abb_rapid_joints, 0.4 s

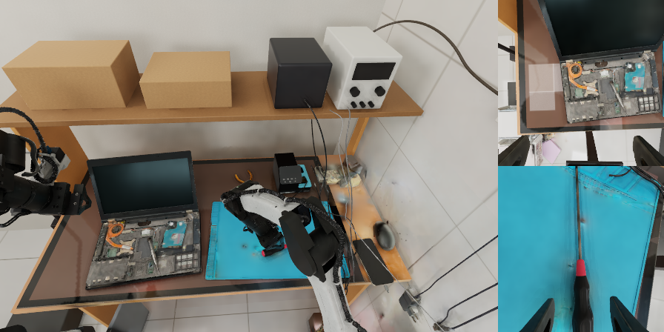R joints 36 125 95 -81 27 110, 311 -175 65, 1 -55 -83, -93 -31 20, 51. L joints 14 77 99 -85 6 12, 271 360 318, 47 1 -88, 1 -100 0, 94. Camera -102 -63 822, 70 -2 -71, -2 -100 2
T_ROB_R: MoveAbsJ [36.4,124.5,94.6,-81.2,26.7,109.8], vmax, fine, tool0;
T_ROB_R: g_MoveTo 51.2;
T_ROB_L: MoveAbsJ [13.9,76.7,98.9,-84.5,6.1,12.0], vmax, fine, tool0;
T_ROB_L: g_MoveTo 94.0;

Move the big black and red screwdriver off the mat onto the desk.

T_ROB_R: MoveAbsJ [37.4,126.2,86.6,-71.1,27.2,108.2], vmax, fine, tool0;
T_ROB_R: g_MoveTo 50.2;
